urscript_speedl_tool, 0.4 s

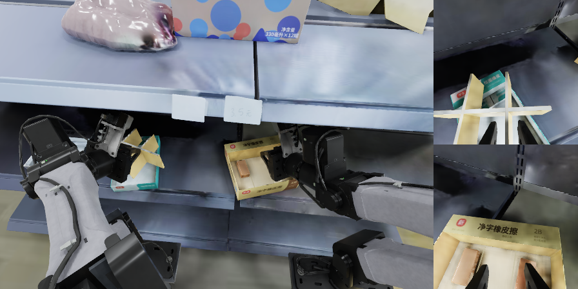R 154 494 382, -36 54 77, 92 4 40, 39. L -197 459 355, 33 55 77, 91 4 -42, 24. Camera 574, 2 77 64, 100 -2 0

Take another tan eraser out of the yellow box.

speedl(in_tool([-0.034, -0.094, 0.024, 0.10, -0.42, 0.01]), a=5) # right
rq_move(142) # right
speedl(in_tool([0.000, 0.000, 0.000, 0.00, 0.00, 0.00]), a=5) # left
rq_move(190) # left
